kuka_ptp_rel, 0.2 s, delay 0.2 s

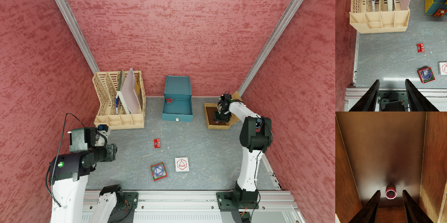R joints -2 130 104 -53 0 4, 485 -324 29, 20 -2 -98, -10 -100 0, 45. L joints 10 47 65 -78 5 8, 177 321 234, 51 0 -86, 1 -100 1, 56. Camera -47 59 799, 63 -1 -78, 0 -100 1

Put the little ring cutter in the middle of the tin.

R: PTP_REL {A1 0.01, A2 -0.25, A3 0.42, A4 -0.73, A5 -0.01, A6 -0.18}
R: GRIP(0.0)
L: GRIP(56.7)
